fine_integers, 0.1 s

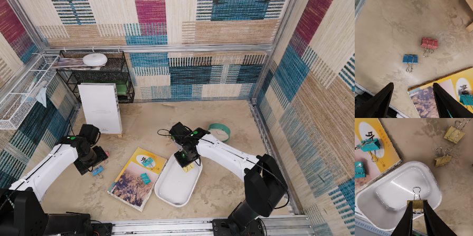R 256 -106 125, 19 11 -97, 54 -84 1, 19. L 259 305 115, 19 16 -97, 64 -76 0, 74. Camera -120 -75 884, 63 0 -77, -3 -100 -2
25594,-10592,12539,-29460,-8691,-3383,1900,25876,30475,11505,-28458,-10391,-3595,7423

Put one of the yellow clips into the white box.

26144,-10057,11609,-29367,-8659,-3578,0,25868,30483,11510,-28457,-10392,-3598,7498
